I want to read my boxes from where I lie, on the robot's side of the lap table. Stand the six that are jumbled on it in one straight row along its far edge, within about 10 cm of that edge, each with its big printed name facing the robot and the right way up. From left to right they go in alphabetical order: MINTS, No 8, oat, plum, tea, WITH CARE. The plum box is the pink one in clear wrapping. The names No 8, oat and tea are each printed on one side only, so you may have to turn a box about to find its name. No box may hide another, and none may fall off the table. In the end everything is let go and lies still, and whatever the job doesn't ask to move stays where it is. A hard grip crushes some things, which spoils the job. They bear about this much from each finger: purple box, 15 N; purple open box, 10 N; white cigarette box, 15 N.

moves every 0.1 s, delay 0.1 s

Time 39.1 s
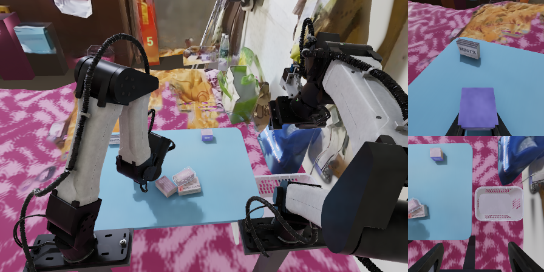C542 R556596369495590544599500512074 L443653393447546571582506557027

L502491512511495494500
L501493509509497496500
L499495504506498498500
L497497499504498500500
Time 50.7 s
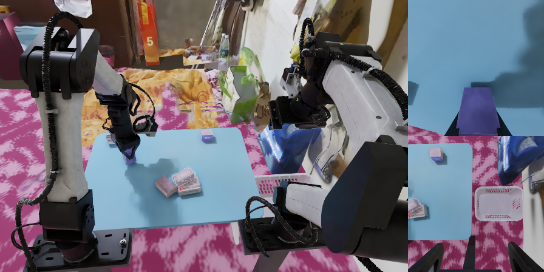C542 R556596369495590544599500512074 L443648396500600501565501424028

L499470528497452500500
L498490537495440500500
L498505542494433499500
L498516541495437499500
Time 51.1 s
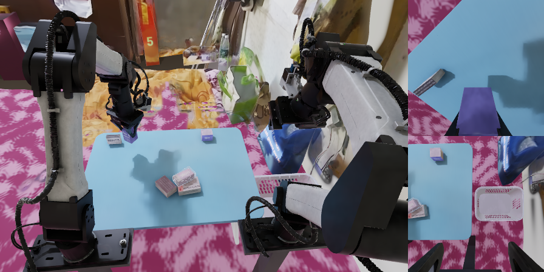C542 R556596369495590544599500512074 L442643411500600503594501465028

L499520541497444499500
L499519533500461499500
L500517526502476499500
L500513508500488500500
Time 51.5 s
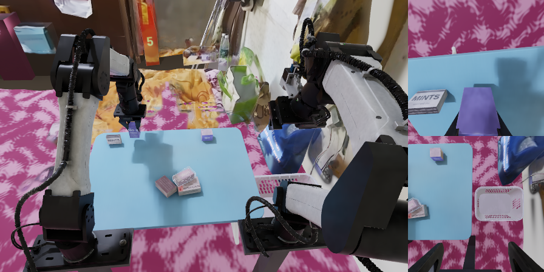C542 R556596369495590544599500512074 L441651422500600501600500508028

L500510501499495500500
L500508499
L500509497499500500500
L500509497
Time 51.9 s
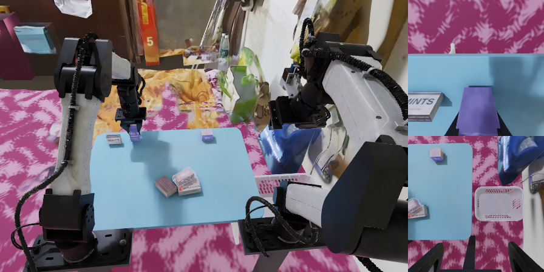C542 R556596369495590544599500512074 L441654420500600499599500513028

L501506501
L501505502
L501504502
L500503502
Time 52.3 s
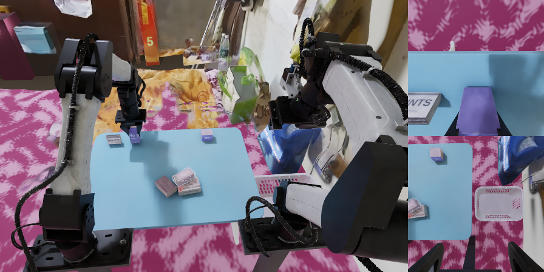C542 R556596369495590544599500512074 L441655420500600498599500513028

L501503503
L501503503
L500502503
L501500503
L501499503
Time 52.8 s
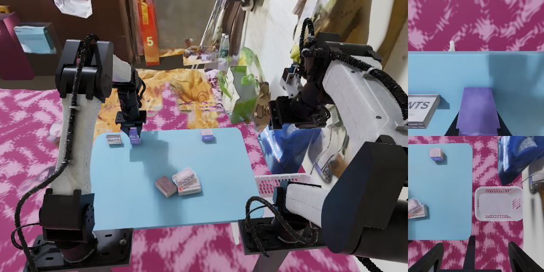C542 R556596369495590544599500512074 L441656420500600498599501513028

L500499503
L500499503
L501499503
L501499503
L500499503
R500501500499499498517 L500498503501501500536
R500503500499498495517 L500499502501501500536
R489509503498492492509 L500485506504501500520
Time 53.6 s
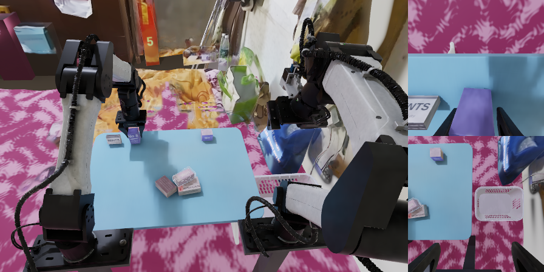C542 R555597369495590544599500513090 L441655421500600499599500513063

R479515507497486489500 L501471510507501500500
R465524506494478487500 L501454514511501500500
R459530506492473485500 L501437519515501500500
R455533503491468483500 L500431521518501500500
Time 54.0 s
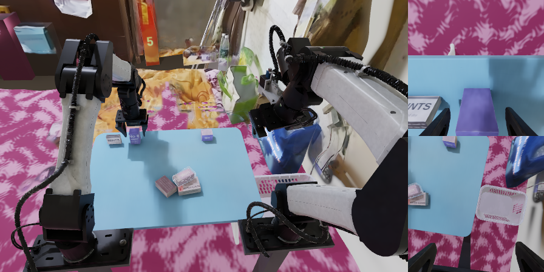C542 R543603369494593535591491540091 L441652422500600503599500513064

R454534502492465481500 L499434519517501500500
R451528504495463482500 L491449503514500502500
R448522507498462483500 L483461487511500504500
R448520507499461483500 L473463464509499505500
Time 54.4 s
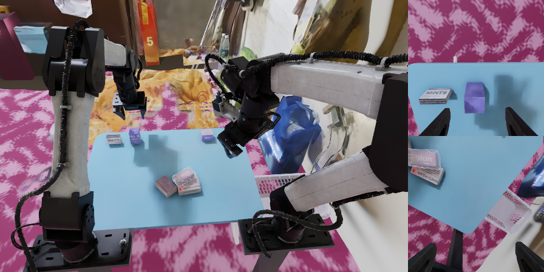C542 R526616366500598520564485575091 L441637425500599516599498512064

R447519508499459484500 L465458452510498505500
R447520508499458483500 L461452445512496506500
R448522506498457482500 L460450444513496506500
R450522504498456480500 L463454440511497505500
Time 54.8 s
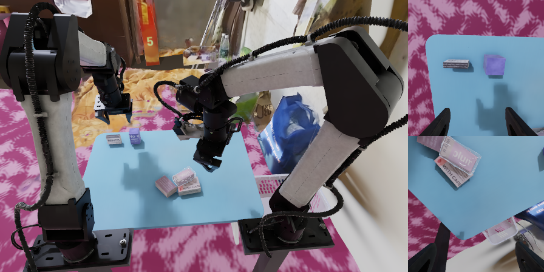C542 R509625365510598516524482596091 L431627406498598521598498517064

R452523502497455479500 L467460435508497504500
R456523500497455477500 L469463434507498503500
R459523499496454475500 L472465432506499502500
R460523499497454474500 L474466431506500502500
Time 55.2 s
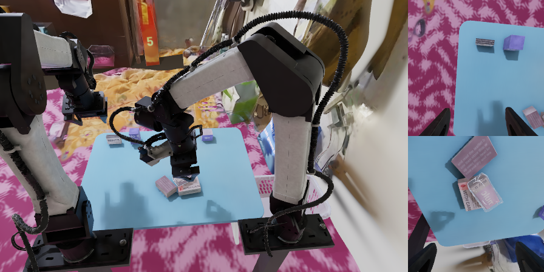C542 R491634365519596519476486596091 L419613388492595532597500524064

R462523498497454473500 L478469428505501501500
R468520498498460475500 L480470429505502501500
R472518498499465477500 L482472431505502501500
R483517498498476484500 L483468442506501502500
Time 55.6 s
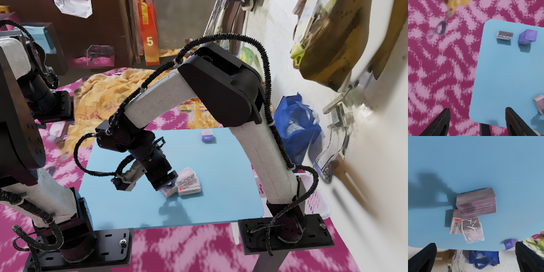C542 R474643364525593528438493578091 L407600368485590541595501531064

R490519497497485491500 L485465452507501504500
R507517501497493492500 L492485467502500500500
R514517505498498493500 L496501479498499497500
R516515504499499493500 L504509489497501496500
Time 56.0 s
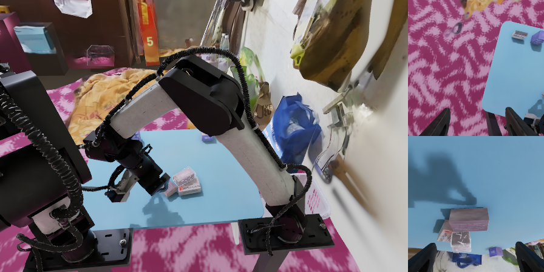C542 R470647363525592530430496571091 L400594355481588542592502538064

R517515503499499493500 L506508494498502497500
R516513502499499492500 L507504495
R514510502499499493500 L508503495
R514509502499499493500 L508503495
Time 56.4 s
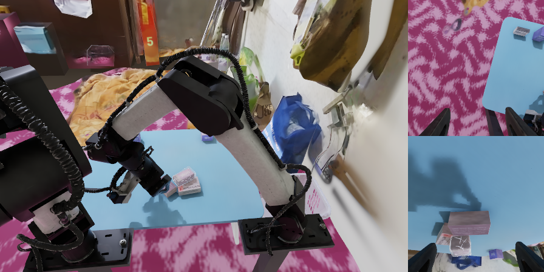C542 R471648363526592529430497571091 L399595355482589541593501537064

R513507502499499493500 L508503495
R514507502499499493500 L507503495
R513506501499499493500 L506502496
R511504500499499495500 L504501497
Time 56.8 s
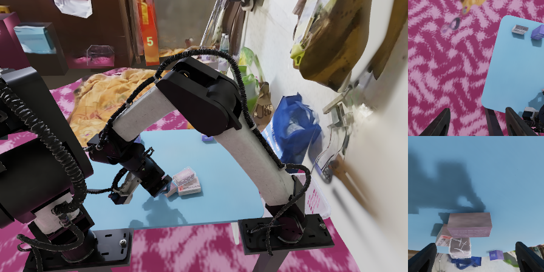C542 R473650364528592529430499571091 L401596354484590541593500536064

R508501499499500496500 L502501499
R506499499499500497500
R504498499
R503498499
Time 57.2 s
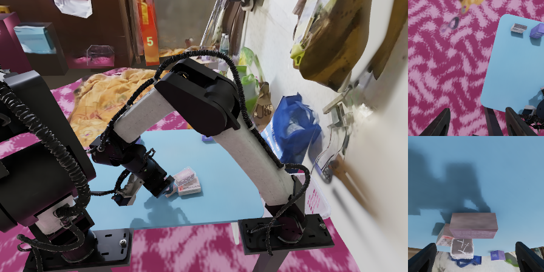C542 R474651364530591529429501571091 L402596354484590541593500536064

hold
hold
hold
hold
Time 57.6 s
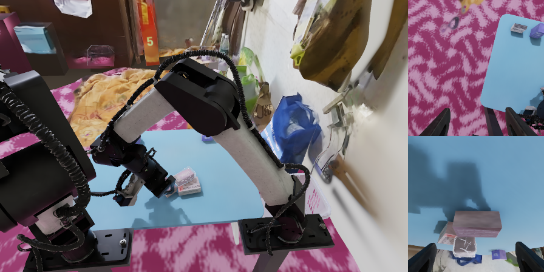C542 R475650364532591528429502571091 L402596354484590541593500536064

R498499501
R498500501
R498500501
R498500500
R497499500
R498501501
R498502501
R498509503501499501500
R498515505501499502500
R499520506
R500522507
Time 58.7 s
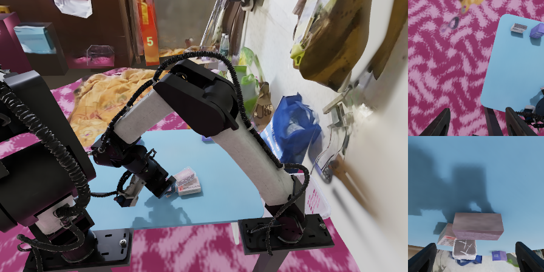C542 R476653365532590528429503571091 L402596354484590541593500536064

R502519504
R502514503501500501500
R499509502
R497506502
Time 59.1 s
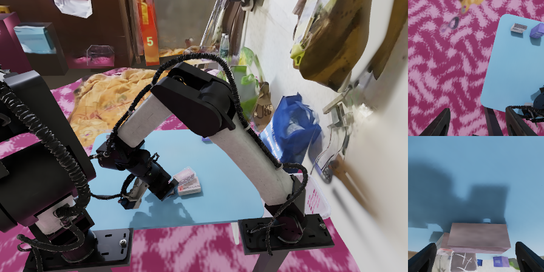C542 R477657365533590528430504571091 L402596354484590541593500536064

R497504502
R496503502502500503500
R496503502502500503500
R497503502
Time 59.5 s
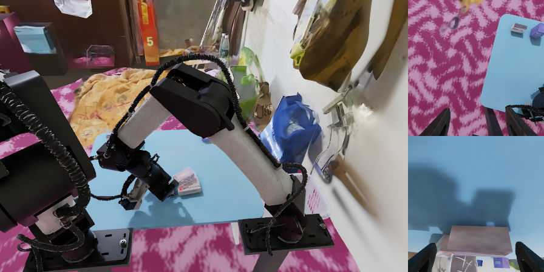C542 R477657365532590528430503571091 L402596354484590541593500536064

R499502501
hold
hold
hold
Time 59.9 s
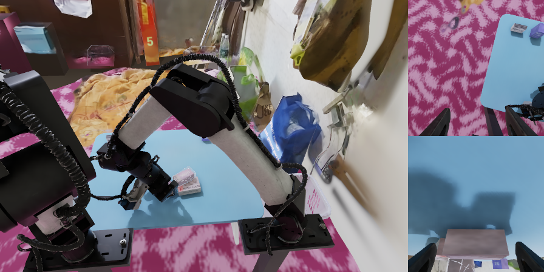C542 R477658366531590529429502571091 L402596354484590541593500536064

hold
hold
R500499500500500500460
R500499500500500500460
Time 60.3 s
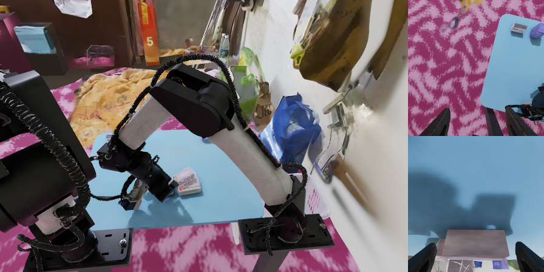C542 R477658366531590529429502571072 L402596354484590541593500536064

R500499500500500500477
R500499499499500500495
R500499500500500500495
R500499500500500500495
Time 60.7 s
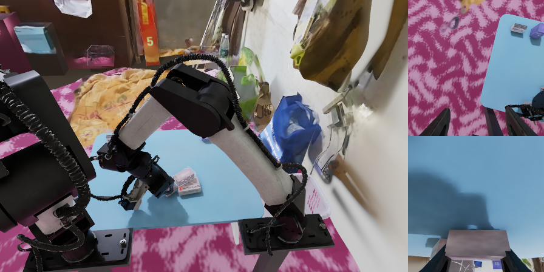C542 R477658366531590529429502571055 L402596354484590541593500536064

R498484500500500501505
R497469501
R498446500
R498426500
R494415500498501505500
R493415498495503508500
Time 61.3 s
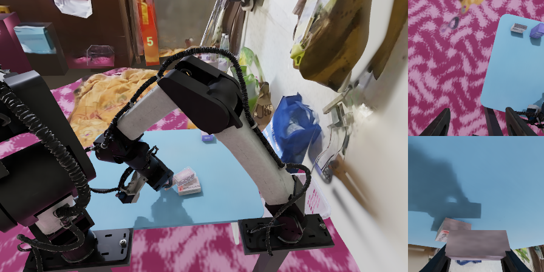C542 R475643366529591530429499571055 L402596354484590541593500536064

R486438505489508518500
R477460512484513528500
R478487519477519536500
R476502522474523543500
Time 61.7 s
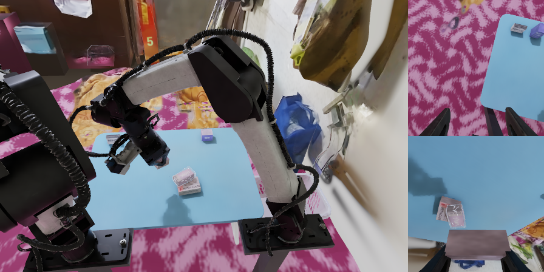C542 R472630372514597518441494580055 L402596354484590541593500536064

R470503527474522549500
R463497531476520554500
R456498535479518556500
R456501536481515557500
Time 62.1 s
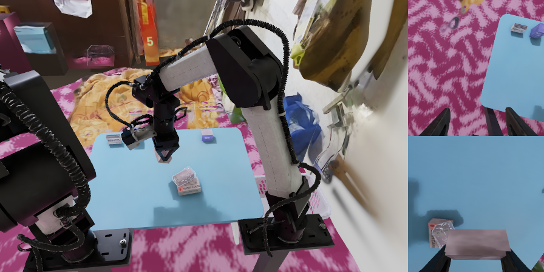C542 R473637384478597494467498594055 L402596354484590541593500536064

R458496537484511557500
R460494539487508557500
R465493539490505556500
R469491539494502555500
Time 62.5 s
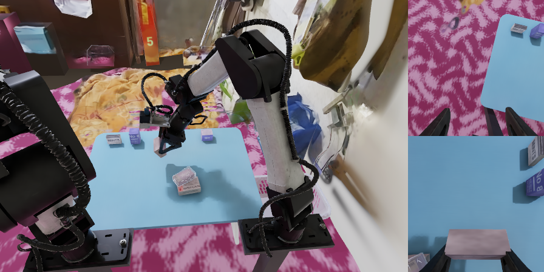C542 R469643396437577488484502599055 L401596354484590541593500536064

R472492540499499549500
R473494542503497544500
R478498530504496532500
R482499521504496523500
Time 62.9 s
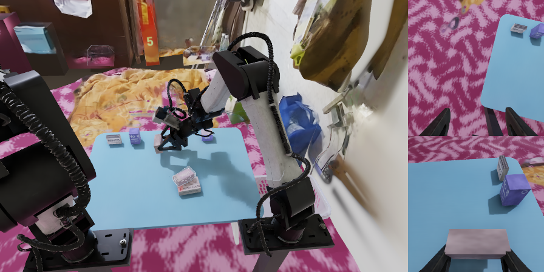C542 R466651407415551490490503599055 L401596354484590541593500536064

R487494510503496515500
R490493504503496511500
R493493502502496508500
R494495501502497507500
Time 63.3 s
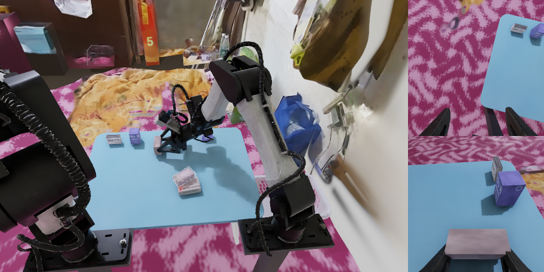C542 R465654408412547490490502599055 L401596354484590541593500536064

R496499498501497506500
R497502496501497505500
R497501496501497505500
R497499497501497505500
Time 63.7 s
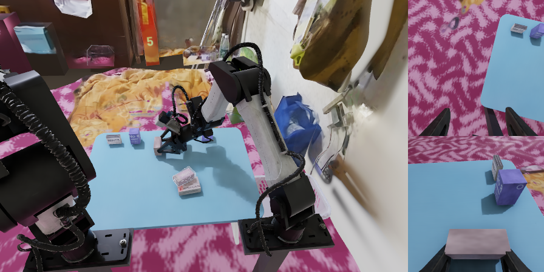C542 R465655408412547490490503599055 L401596354484590541593500536064

R496498498501497505500
R496497498501497505500
R496497498501497505500
R496497499501497505500
R496497498501497505500
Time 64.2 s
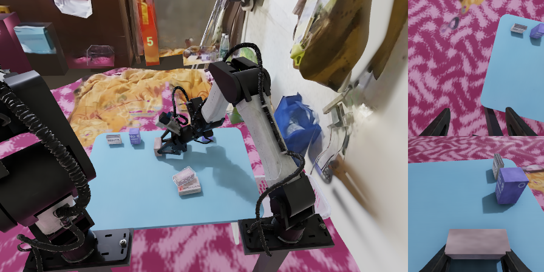C542 R465655408412546490490502599055 L401596354484590541593500536064

R497497498501498504500
R498497499501498503500
R498497500
R499497500
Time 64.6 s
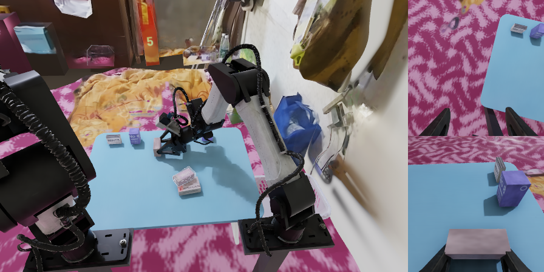C542 R464655407411544488488501599055 L401596354484590541593500536064

R499498501
R499498501
R499498502
R500499502
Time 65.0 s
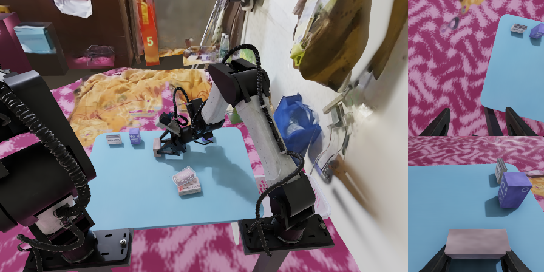C542 R464655407411543488487501599055 L401596354484590541593500536064

R500499502
R500499502
R500499502
R500499502
R500499502
R500499501
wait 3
R500499500499501500538 L500500500500500500530
R500499500500501500538 L500500500500500500530
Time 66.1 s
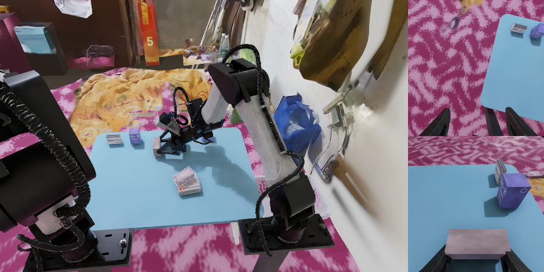C542 R464655407411543488487501599071 L401596354484590541593500536078

R497484505503501502522 L498499506501503503516
R495468509506500503500 L497498512501506506500
R493449513510501505500 L509509522499516508500
R492430517514501507500 L521521531495525509500
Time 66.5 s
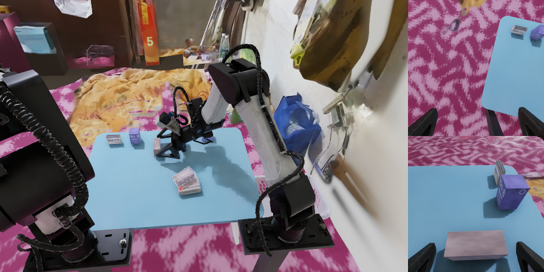C542 R463652408410542489487498599092 L402596357483589543595503532093

R499424516513506506500 L538534540491537510500
R508430511509511503500 L546540546490543510500
R533453496498522496500 L550539551491548511500
R552471486490531490500 L551535554493550512500
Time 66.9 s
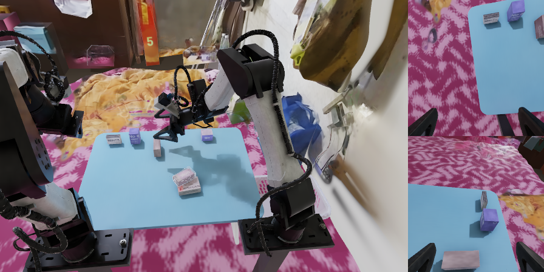C542 R465632410408538499493487599092 L419610370498593536599507486093

R569480475484538486500 L551534553493551512500
R575480473482541485500 L553533553493552511500
R577479471482542484500 L552529554494552510500
R580483467480543483500 L552529553494553509500
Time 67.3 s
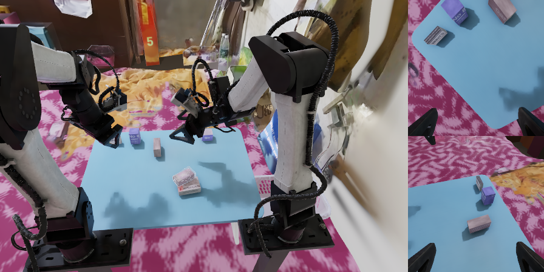C542 R486624400417551522526500597092 L438625385508598520576507435093

R582488462478543482500 L551531546491553508500
R584494457476543482500 L551533539488553508500
R585491457476543482500 L545529534489546507500
R585488456477543483500 L540525527489539507500
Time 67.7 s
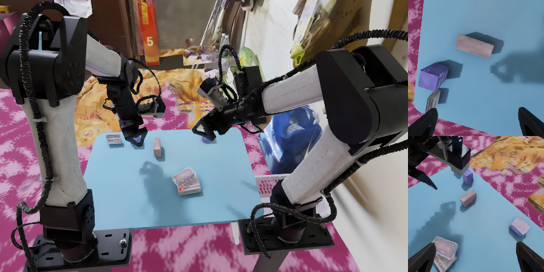C542 R509612391437563544561505579092 L455638403509599509533505406093

R585489451476542483500 L525520518493525504500
R585488449476542483500 L514517513496514501500
R583485449477541483500 L503514497495507500500
R582484446477540483500 L501513492495503500500
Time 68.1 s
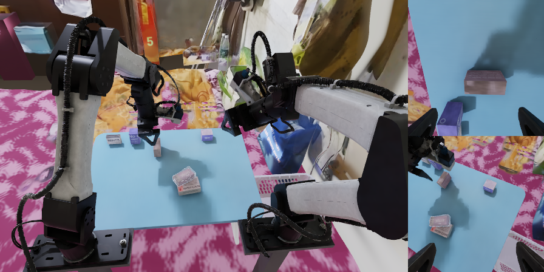C542 R533603381464577553587506549092 L462645409508600504514503401093

R574485450480535484500 L501510492496502500500
R566485453482530485500 L501510492496502500500
R543494467485521491500 L500510490495502500500
R525501480488514496500 L500509489494502500500
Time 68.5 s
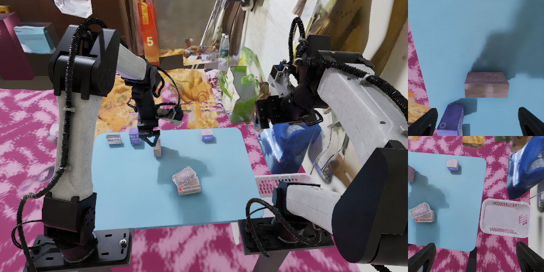C542 R553596373490586550598501518092 L462645410508600505514504401093

R511505488492507498500 L500509488494501500500
R508503491495505498500 L500508489494501500500
R506500493497504497500 L500508489494501500500
R506498493498504497500 L500507489495501500500
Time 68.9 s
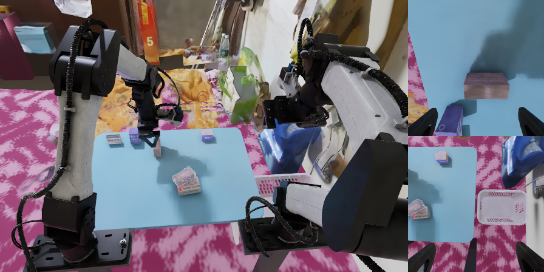C542 R554597371491589546599502515092 L462646410508600504513503401093

R506498494498503497500 L500503491496501500500
R506498494499503497500 L500500492497501500500
R505499495499503497500 L501499494
R504500496499503498500 L501499494
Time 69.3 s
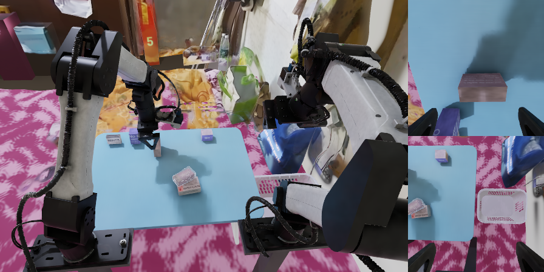C542 R555597370492589544599502514092 L462648408508600502513501401093

R503500498 L501499496
L501499497
hold
hold
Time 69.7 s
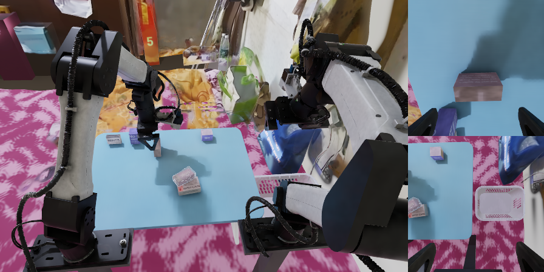C542 R556597369494590544599501512092 L462648407508600500513499401093

hold
L501499501
L501499501
L501499501
L501498501
L501498501
L500499501
L500499501
L500499501
L500498502
L500498502
L501499502500499500500
L502500502
L504505504501497499500
L506510506502495499500
L505516507502495499500
L504523507502496499500
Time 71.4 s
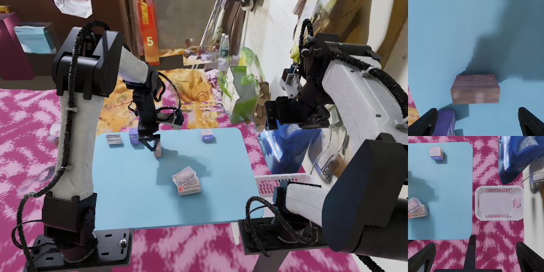C542 R556597369494590543599501512092 L463648407508600501513500401093

L503527505501497500500
L502529502
L502523502500498500500
L501517503
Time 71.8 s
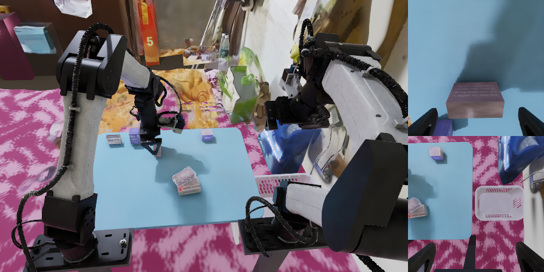C542 R556597369494590543599501512092 L463653406508600500514499401093

L501512505
L501511505
L500510504
L500511504
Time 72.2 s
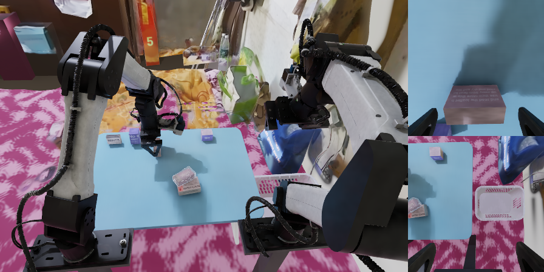C542 R556597369494590543599501512092 L463654407508600500514499401093

L500511503
L500509502
L500505502
L500501502
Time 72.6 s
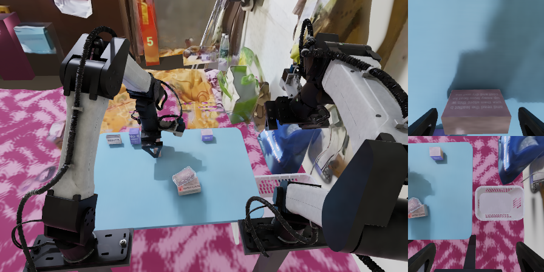C542 R556597369494590543599501512092 L463656407508600501515499401093

hold
hold
hold
hold
L500500500499500500460
